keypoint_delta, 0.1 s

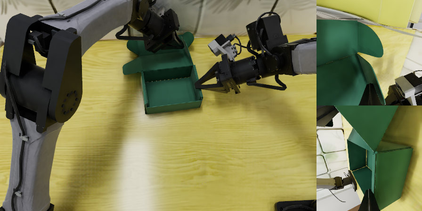R 113 565 322, -87 49 -5, 48 87 7, 0. L 65 556 442, 68 73 7, 71 -69 14, 0. Camera 635, 1 91 42, 100 -1 0

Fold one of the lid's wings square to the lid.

R501501500502504500502503500 L504497502499501505499500505
